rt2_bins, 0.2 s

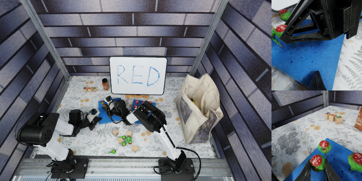R 371 153 66, 49 83 -28, 82 -55 -18, 24. L 293 182 30, 54 -67 -50, -79 -61 -5, 0. Camera -142 -76 873, 64 0 -77, 0 -100 0

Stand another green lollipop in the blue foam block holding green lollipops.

0 128 128 128 128 128 128 255 128 128 128 128 128 128 255
